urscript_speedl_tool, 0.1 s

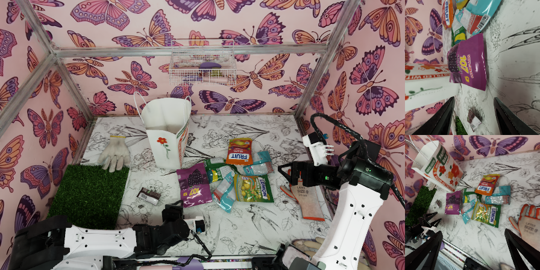R 274 589 343, -49 64 59, 87 38 30, 94. L -85 820 296, 27 56 79, 5 81 -59, 60. Camera 898, 0 78 63, 100 0 0

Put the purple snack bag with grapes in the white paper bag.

speedl(in_tool([-0.002, -0.003, -0.003, 0.00, 0.00, 0.00]), a=5) # right
rq_move(0) # right
speedl(in_tool([0.025, 0.036, 0.034, -0.01, -0.08, 0.30]), a=5) # left
rq_move(92) # left
